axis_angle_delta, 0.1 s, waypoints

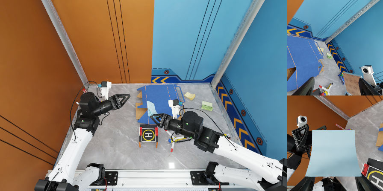R 213 -2 304, 53 82 -22, 37 -45 -81, 69. L 308 149 349, 58 -81 -7, -51 -43 74, 73. Camera -135 49 875, 65 1 -76, 0 -100 -1

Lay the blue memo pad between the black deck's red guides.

right position: -0.4 0.1 -2.3; rotation: -0.89 0.21 -0.41 12.1; gripper: 6.6
left position: 3.4 5.1 -1.2; rotation: 0.65 -0.09 0.76 10.9; gripper: 6.5
